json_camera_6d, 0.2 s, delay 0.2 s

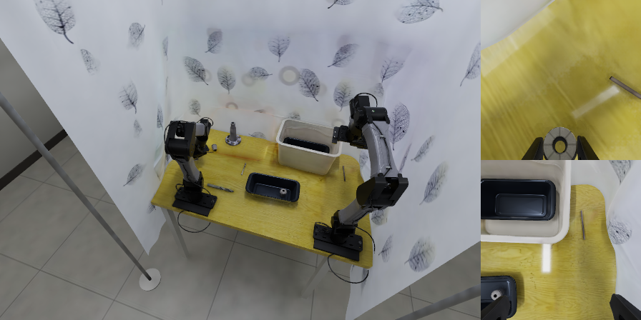R 442 -69 1008, 13 29 95, 96 21 -20, 92. L -243 -18 1313, -32 48 81, 79 -33 51, 32. Camera 998, 0 -68 -73
{"right": {"position": [0.442, -0.069, 1.008], "rotation": [0.255, -0.933, 0.253, 0.958, 0.208, -0.198], "gripper": 0.092}, "left": {"position": [-0.243, -0.018, 1.313], "rotation": [-0.514, -0.811, 0.279, 0.795, -0.328, 0.510], "gripper": 0.032}}

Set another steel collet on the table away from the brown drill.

{"right": {"position": [0.442, -0.070, 1.008], "rotation": [0.256, -0.933, 0.252, 0.958, 0.209, -0.198], "gripper": 0.092}, "left": {"position": [-0.189, -0.010, 1.295], "rotation": [-0.455, -0.638, 0.621, 0.884, -0.235, 0.405], "gripper": 0.000}}
